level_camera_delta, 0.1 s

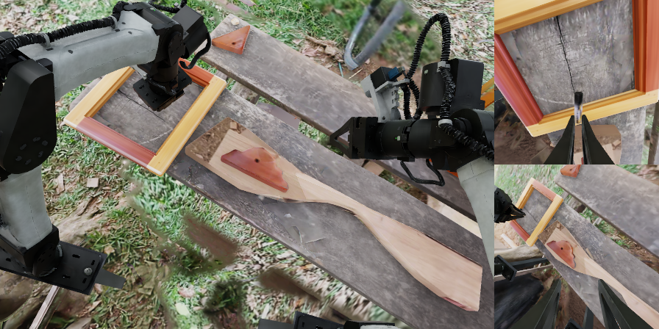R 268 480 278, -33 85 42, 94 27 20, 52. L -84 626 418, -6 99 16, 69 -7 72, 10. Camera 712, 15 90 40, 99 -17 0

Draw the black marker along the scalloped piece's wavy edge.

R432526543503480519492 L531483499516545491490
